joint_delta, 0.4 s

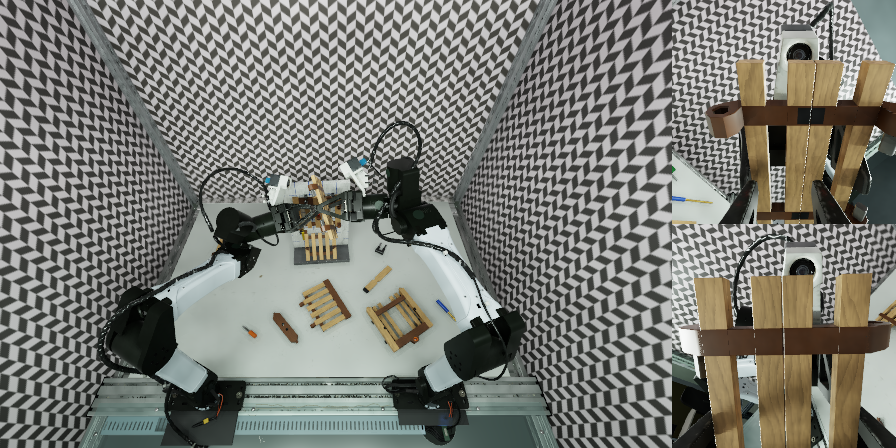R joints 19 89 95 -23 -66 35, 315 -30 420, 6 99 -13, 61 -14 -78, 71. L joints -26 93 65 56 54 -77, 326 -4 406, 12 -95 28, -61 16 78, 32. Camera -113 -59 887, 63 1 -77, 0 -100 -1

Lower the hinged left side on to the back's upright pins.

R498496494510509503459 L518477480516513490501
